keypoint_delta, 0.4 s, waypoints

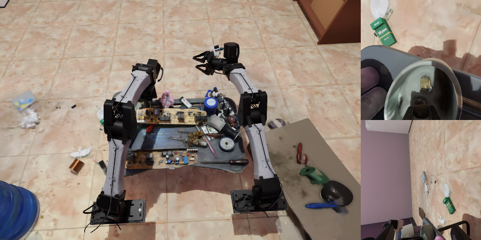R 68 775 793, -89 25 38, 26 96 -3, 60. L -203 836 600, -33 93 14, 92 28 29, 18. Camera 888, -2 86 50, 100 2 0

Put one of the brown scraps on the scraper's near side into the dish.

R500500500499496500501504500 L495520499494498498502500501
